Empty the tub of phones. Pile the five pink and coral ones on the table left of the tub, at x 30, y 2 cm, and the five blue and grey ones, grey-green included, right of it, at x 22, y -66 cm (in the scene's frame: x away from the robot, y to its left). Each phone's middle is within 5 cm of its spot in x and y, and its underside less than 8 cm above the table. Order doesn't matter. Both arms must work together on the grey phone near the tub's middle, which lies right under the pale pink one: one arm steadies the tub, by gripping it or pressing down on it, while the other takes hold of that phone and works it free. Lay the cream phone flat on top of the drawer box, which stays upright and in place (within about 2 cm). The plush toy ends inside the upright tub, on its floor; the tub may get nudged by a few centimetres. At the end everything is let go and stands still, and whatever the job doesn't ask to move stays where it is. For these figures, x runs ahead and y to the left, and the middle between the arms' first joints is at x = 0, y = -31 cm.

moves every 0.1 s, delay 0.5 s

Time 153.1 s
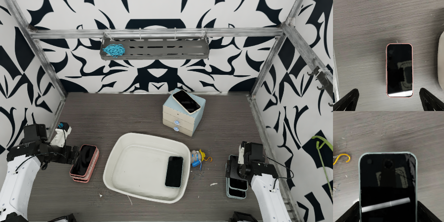C552 R577710326508593536598500479074 L399692341506588546599502483090

R496502507505496502490
R496502505504497502490
R495503504504497502490
R495504503504497503490
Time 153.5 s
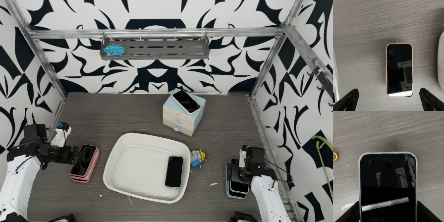C552 R579715327508593536598500481074 L399692341506588546599502483090

R496502504504497503490
R496499507505497502490
R496497508506497502490
R496497508506497502490
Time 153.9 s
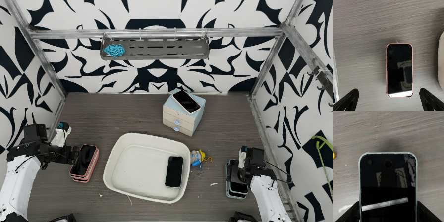C552 R578717326507593535598500481074 L399692341506588546599502483090

R496497508506497502490
R496497508506497502490
R496497508506497502490
R496497508505497502490
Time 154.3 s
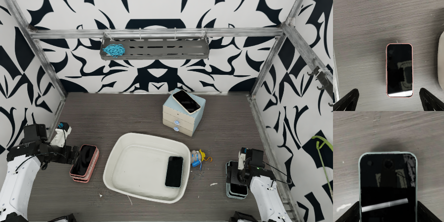C552 R578719325506594534598500481074 L399692341506588546599502483090

R496497508505497502490
R497496507505497502490
R497497506505498501490
R497497506504498501490
R497497506504498501490
R498496506504498501490
R498496506504498501490
R498496506504498501490
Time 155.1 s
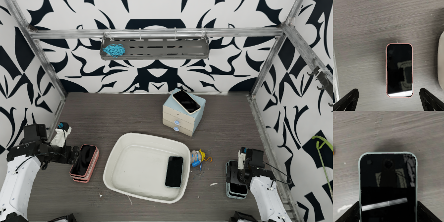C552 R578718326506593535598501482074 L399692341506588546599502483090

R497496506504498501490
R497496506504498501490
R498496506504498501490
R498496506504498501490
R498496506504498501490
R497496506504498501490
R497496506504498501490
R498496506504498501490
R498496506504498501490
R498496506504498501490
R497496506504498501517
R497496506504498501517
R498496506504498501516
R498497504503498501500
R497497503503498502500
R497498503503498502500
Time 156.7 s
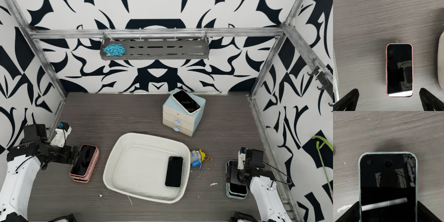C552 R578719326506593535598501482074 L399692341506588546599502483090

R497493504505498501500
R498489505507498500500
R495478507511498499500
R493470508513498498500
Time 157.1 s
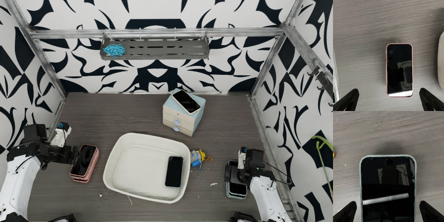C552 R578718327506593536598501482089 L399692341506588546599502483090

R478462507510499498500
R463458505506500499500
R456464503501502500494
R461474499498506500494
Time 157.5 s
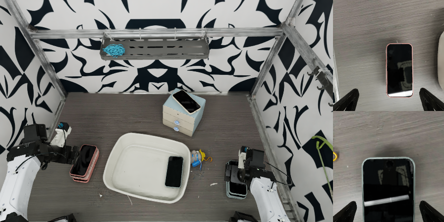C552 R578716328507591541598501482089 L399692341506588546599502483090

R467483495495509500500
R483491494496510499500
R482494495497510499500
R477496496497509499500
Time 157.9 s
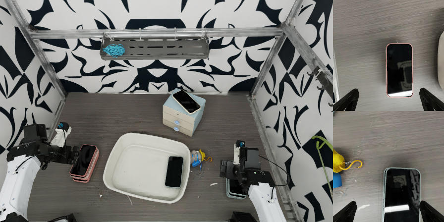C552 R566703332505585552600500491088 L399692341506588546599502483090

R464492499499507499500
R476492501500507500500
R478495500500508500500
R476496500499508499500
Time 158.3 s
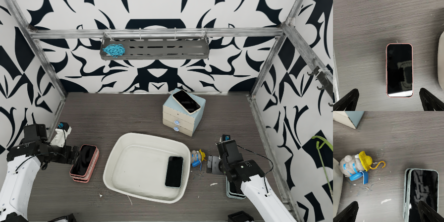C552 R556699332507588548599498488084 L399692341506588546599502483090

R464496501499506499500
R475497501500506499500
R478497500500507499500
R475496500500507498500
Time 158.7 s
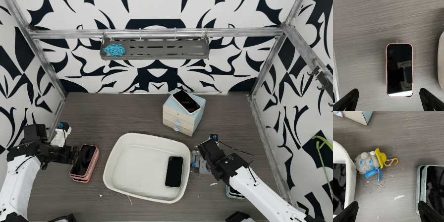C552 R545698332508588546599497487084 L399692341506588546599502483090

R464496501499505498500
R475497500499504499500
R478498500499505498500
R476499499499505498500
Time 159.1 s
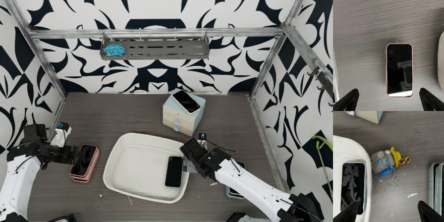C552 R534698333510589544599496486084 L399692341506588546599502483090

R465500501499504497500
R476501499499504498500
R482509499498504497500
R486515498498504497500
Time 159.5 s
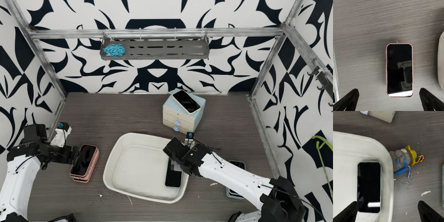C552 R522698334511590543599496485084 L399692341506588546599502483090

R485516499498503496500
R490519498499503497500
R496516500501503499500
R500515501
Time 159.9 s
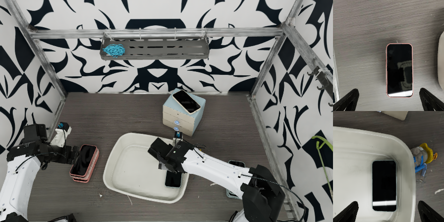C552 R511700334511590542599495484084 L399692341506588546599502483090

R502517500
R503517499
R503514499
R503512499
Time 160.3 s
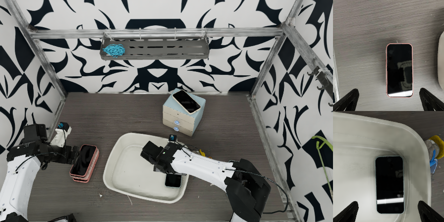C552 R507705334514591539598492483084 L399692341506588546599502483090

R504511499
R505512498500501497500
R505513498499501497500
R506511498499501497500
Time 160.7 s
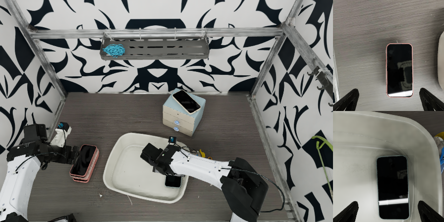C552 R506710334514591540598493481084 L399692341506588546599502483090

R506509498500501497500
R506506497
R506505497
R506504497500500497500
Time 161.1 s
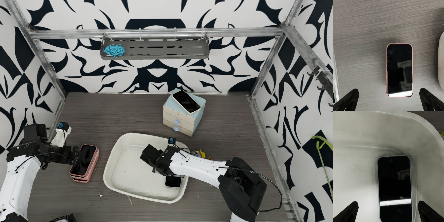C552 R506712335513591540598494481084 L399692341506588546599502483090

R507505497499500497500
R507504497499500497500
R507504497499500497500
R507504497499500497500
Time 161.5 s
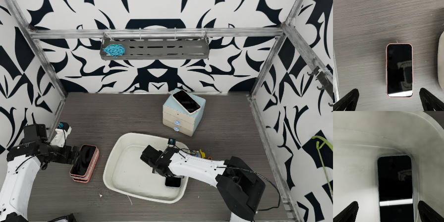C552 R505713335513591540598494481084 L399692341506588546599502483090

R507504497499500497500
R507504497499500497500
R507504497499500497500
R506503498500500497500
R504502498
R503501499
R502500499
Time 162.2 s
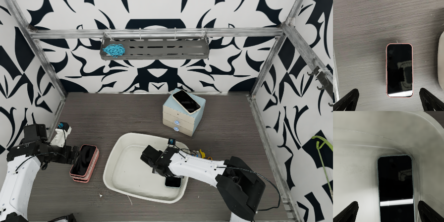C552 R505713335513591540598494481084 L399692341506588546599502483090

R502500499
R502500499
R502500499
R502500499
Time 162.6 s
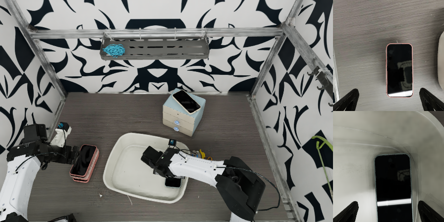C552 R506714334515591539598493481084 L399692341506588546599502483090

R502500499
R502500499
R502501499
R501501498
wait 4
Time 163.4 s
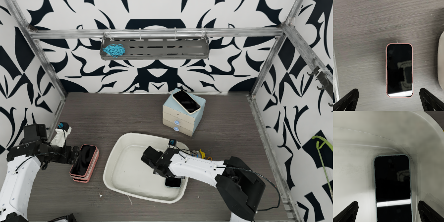C552 R507714334515590540598492481084 L399692341506588546599502483090

R502504499498501498500
R503508499498501497500
R503511500497501497500
R502511500498501497500
R502510501498501497500
R502510501498501497500
R502511501498501497500
R502510501498501498500
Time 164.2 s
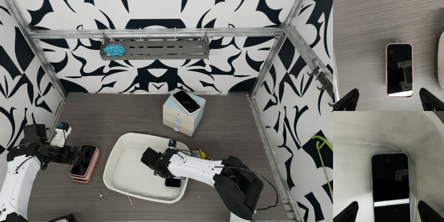C552 R508717333518591538598488481084 L399692341506588546599502483090

R501506502
R501505502499501499500
R501506501499501499500
R501507501498501499500
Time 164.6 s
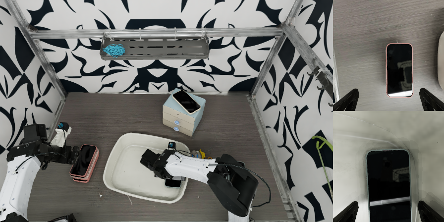C552 R509720333522591536597484482084 L399692341506588546599502483090

R501508502498501499500
R501508502498501498500
R500508501
R500505501
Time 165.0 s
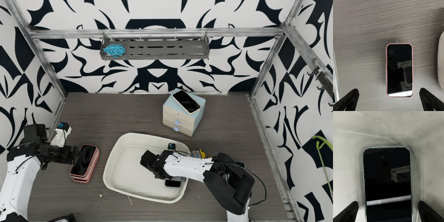C552 R509723332524591534597481482084 L399692341506588546599502483090

R500503502
R500503502
R500503502
R500503502
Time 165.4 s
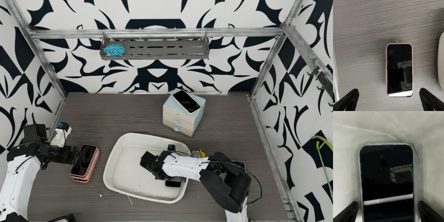C552 R509725332526591533596479482084 L399692341506588546599502483090

R500503502
R500503502
R499503501
R499503501499501500460
R500503500499501500460
R500502500499501500460
R500502500499501501460
R500502500499501501460
R497497501501501502490
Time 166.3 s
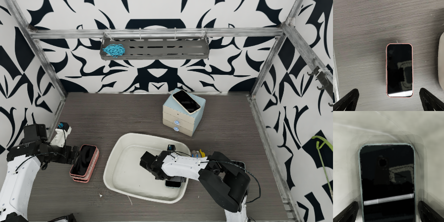C552 R509725332527591533596478482074 L399692341506588546599502483090

R494491502502501504490
R488477504504501507490
R483464506506501510490
R482444507506501511490
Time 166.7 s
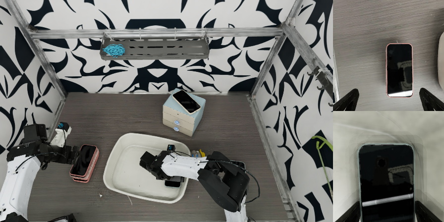C552 R509725332527591533596478482074 L399692341506588546599502483090

R483426507506500511490
R495417503505500509490
R510418497503500506490
R529437491
R541454489
R545467491
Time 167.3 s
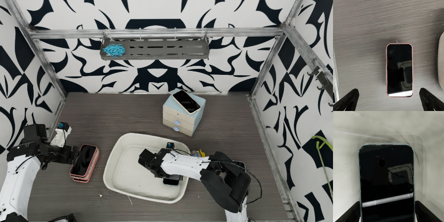C552 R507719334524591534596482481074 L399692341506588546599502483090

R547479490499498501490
R546485490499497501490
R545488491500497502490
R529488495501497503490
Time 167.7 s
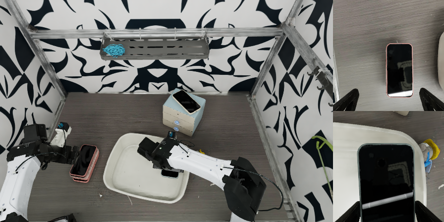C552 R509698334518591537597489479074 L399692341506588546599502483090

R528488496502496504490
R530490498502496505490
R537491497503496505490
R540488499504496505490
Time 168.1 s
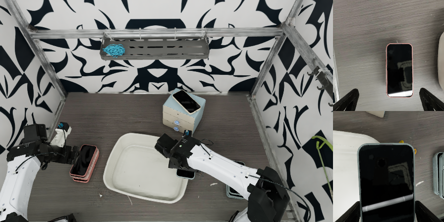C552 R524695332521591534597486478074 L399692341506588546599502483090

R537488500505495505490
R536489501506495505490
R535493502506494504490
R535496503506493504490
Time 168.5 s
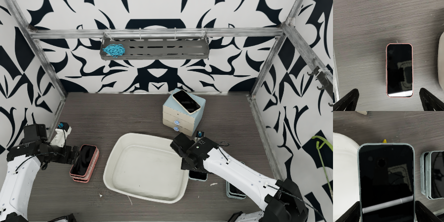C552 R538695329522592532596485477074 L399692341506588546599502483090

R535498504507493504490
R520496506507492504490
R516500508508491503490
R517505511509491503490
